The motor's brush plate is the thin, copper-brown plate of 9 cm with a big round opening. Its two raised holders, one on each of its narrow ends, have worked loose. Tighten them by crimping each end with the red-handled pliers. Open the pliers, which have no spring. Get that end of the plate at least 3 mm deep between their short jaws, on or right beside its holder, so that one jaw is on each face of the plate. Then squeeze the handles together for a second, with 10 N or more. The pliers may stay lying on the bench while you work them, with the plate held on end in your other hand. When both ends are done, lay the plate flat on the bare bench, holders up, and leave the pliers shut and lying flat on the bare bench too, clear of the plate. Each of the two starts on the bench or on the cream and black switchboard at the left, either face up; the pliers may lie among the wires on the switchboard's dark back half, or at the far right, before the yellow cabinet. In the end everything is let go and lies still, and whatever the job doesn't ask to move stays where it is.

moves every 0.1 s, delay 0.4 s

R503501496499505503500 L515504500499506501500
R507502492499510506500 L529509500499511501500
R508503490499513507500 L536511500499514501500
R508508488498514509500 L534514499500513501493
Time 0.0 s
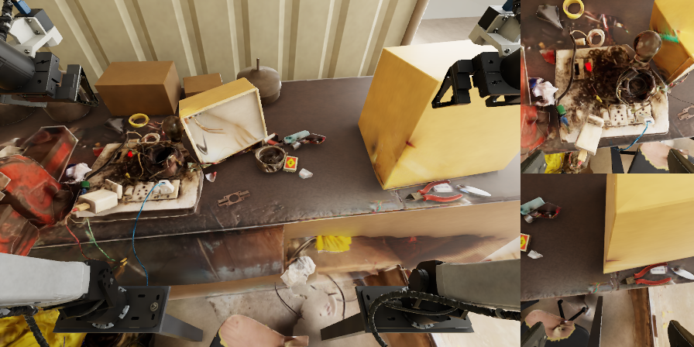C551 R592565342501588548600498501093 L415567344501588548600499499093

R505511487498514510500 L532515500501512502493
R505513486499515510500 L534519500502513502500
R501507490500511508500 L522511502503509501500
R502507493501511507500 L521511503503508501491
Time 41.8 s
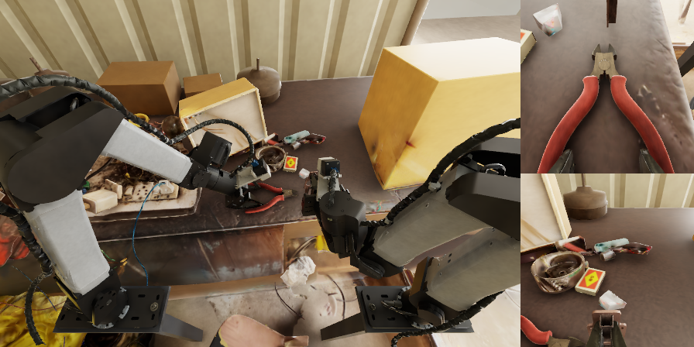C551 R536620343490522597599499511008 L503641341575565507510499400051

L499500499499500500493
hold
hold
hold
hold
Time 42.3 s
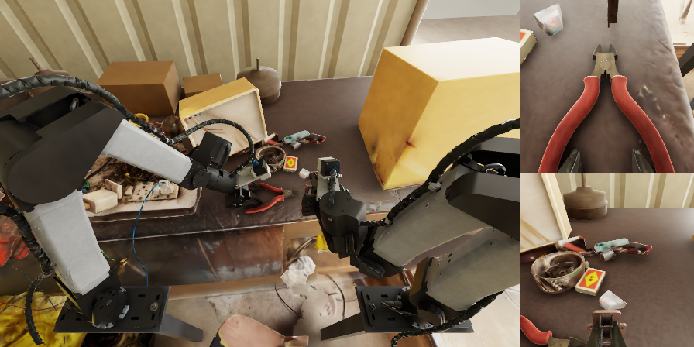C551 R536620343490522597599499511008 L503641341575565507510499401040

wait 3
L500494499
L500489499
L500484499
L501479501
L504474504502501498500
L506470508504501497500
L507473509505501496500
L507478509505501496500
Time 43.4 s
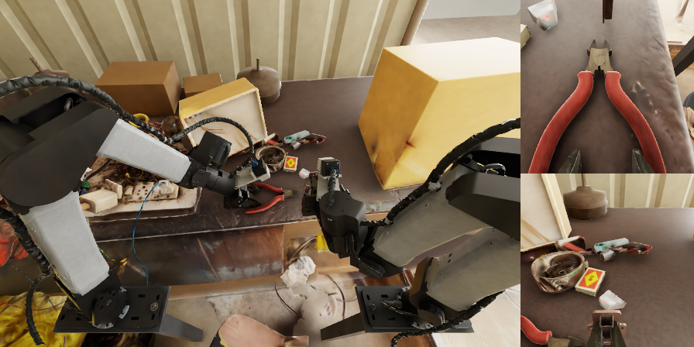C551 R536620343490522597599498511008 L501641339574567505510496401040

L507483508505501496500
L508484509506501496500
L508483510506501496500
L508483510506501496500
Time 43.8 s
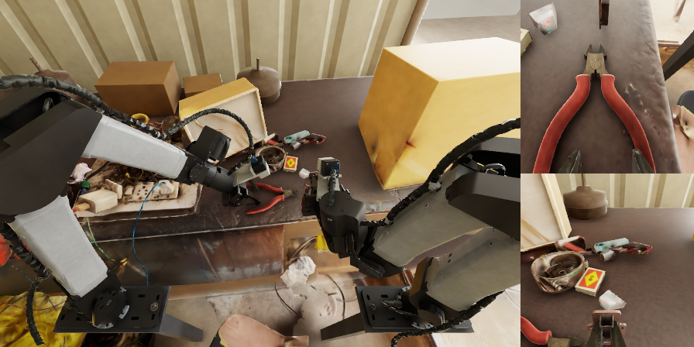C551 R536620343490522597599498511008 L501637338573568504510494401040

L507484510506500496500
L506488507505501497500
L503494504503500498500
L502497503
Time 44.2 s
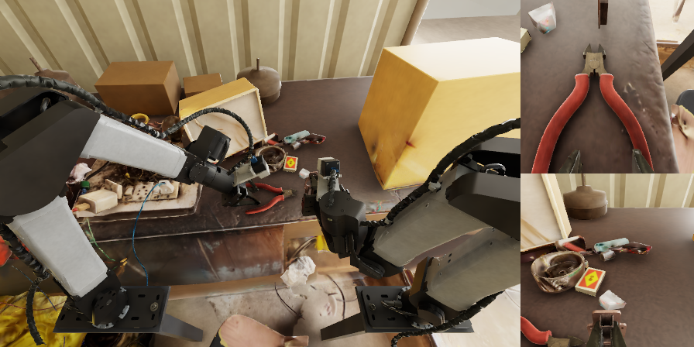C551 R536620343490522597599498511008 L501637338573568504510494401040

L501499502
hold
hold
hold
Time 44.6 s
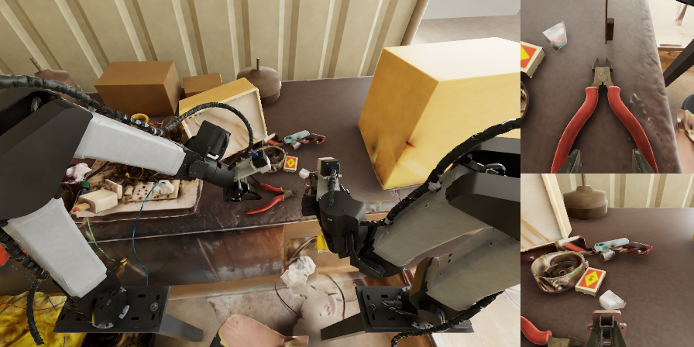C551 R536620343490522597599498511008 L502633340575566506510498401040

hold
hold
L504498500
L508495500
